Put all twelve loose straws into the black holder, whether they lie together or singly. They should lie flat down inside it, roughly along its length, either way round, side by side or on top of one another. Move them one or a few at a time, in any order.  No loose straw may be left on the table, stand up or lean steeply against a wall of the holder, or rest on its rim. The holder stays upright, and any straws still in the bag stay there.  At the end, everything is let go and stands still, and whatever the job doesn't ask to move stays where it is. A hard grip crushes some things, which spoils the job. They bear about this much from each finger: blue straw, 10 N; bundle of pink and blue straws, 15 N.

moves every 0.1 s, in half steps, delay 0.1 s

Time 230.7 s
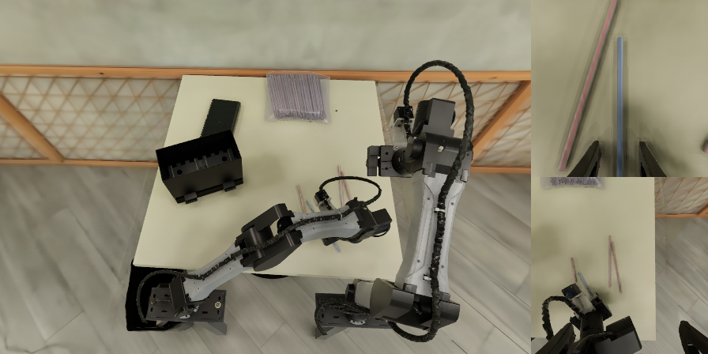C560 R571662353501587549600501497093 L542737346476587543589502545036

L495508510512500505500
L497508510510500505500
L497508510510500505500
L497508510510500505500
L497508510510500505500
L497508510510500505500
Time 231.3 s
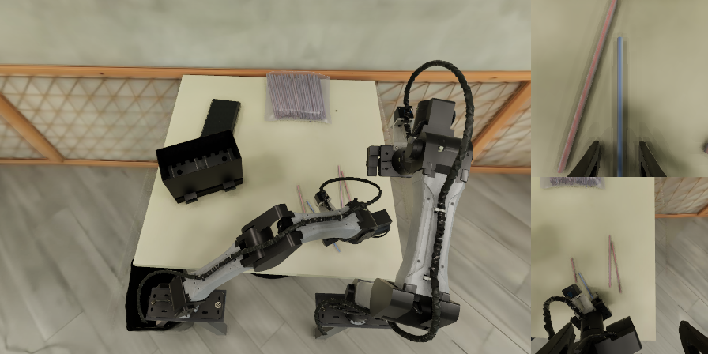C560 R571662353501587549600501497093 L542737346476586544589502545036

L495508508508498503500
L495508506504498504500
L496506502
L496506498
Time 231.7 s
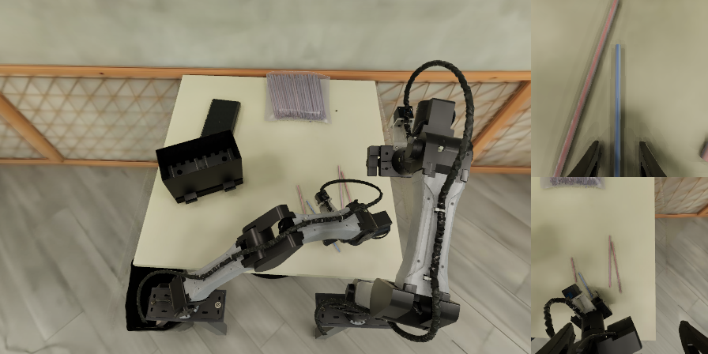C560 R571662353501587549600501497093 L542737347475584548589501545036

L496506498
L498506498
L498506498
L498506496496500502472
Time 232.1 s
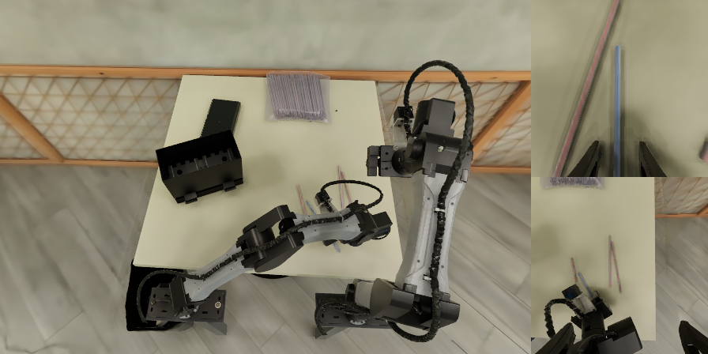C560 R571662353501587549600501497093 L542737347474583549589501545036

L498506496496500500472
L498506496496500500485
L502506496
L502506496
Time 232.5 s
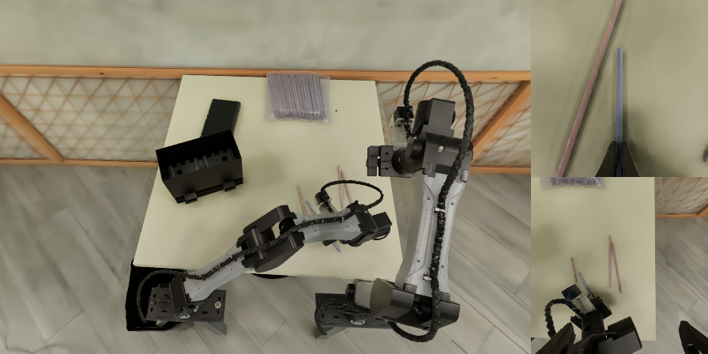C560 R571662353501587549600501497093 L542737347473583550589502545006

L502506496
L502486496498494494500
L501464494499486490500
L469424495498496494500
L435382495498506500500
L409348512500540502500
